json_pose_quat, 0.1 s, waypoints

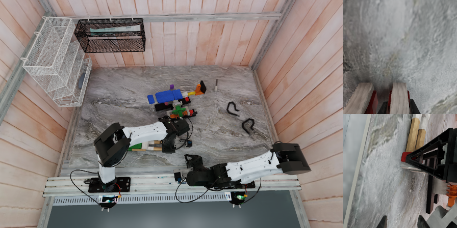R 101 -79 64, 67 46 -58, 58 16 80, 33. L 172 6 27, -1 -2 -100, -100 5 1, 22. Camera -148 -5 966, 49 0 -87, -2 -100 -1
{"right": {"position": [0.101, -0.079, 0.064], "rotation": [0.174, 0.488, 0.741, 0.427], "gripper": 0.033}, "left": {"position": [0.172, 0.006, 0.027], "rotation": [0.010, 0.689, -0.724, 0.005], "gripper": 0.022}}

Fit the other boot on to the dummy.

{"right": {"position": [0.102, -0.079, 0.064], "rotation": [0.177, 0.490, 0.739, 0.428], "gripper": 0.034}, "left": {"rotation": [0.010, 0.689, -0.724, 0.006], "gripper": 0.000}}
